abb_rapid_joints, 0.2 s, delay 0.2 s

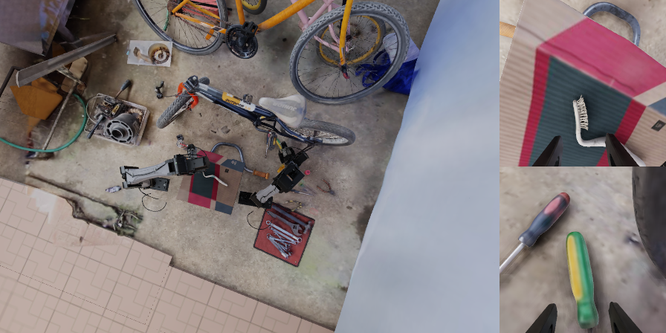R joints -37 123 49 7 -40 -66, 358 -463 52, 63 33 -70, 55 -83 9, 50. L joints -68 104 109 -86 -1 -92, 140 -2 333, 8 -11 -99, 39 -91 14, 42. Camera 99 -269 1445, 8 1 -100, 17 -99 1
T_ROB_R: MoveAbsJ [-37.4,123.0,48.7,7.2,-39.7,-65.6], vmax, fine, tool0;
T_ROB_R: g_MoveTo 50.2;
T_ROB_L: MoveAbsJ [-68.4,104.0,108.8,-86.3,-1.5,-91.7], vmax, fine, tool0;
T_ROB_L: g_MoveTo 41.6;

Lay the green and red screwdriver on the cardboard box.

T_ROB_R: MoveAbsJ [-33.1,129.3,51.6,13.4,-37.9,-61.6], vmax, fine, tool0;
T_ROB_R: g_MoveTo 49.2;
T_ROB_L: MoveAbsJ [-68.4,104.2,101.4,-80.4,-1.0,-92.1], vmax, fine, tool0;
T_ROB_L: g_MoveTo 40.8;
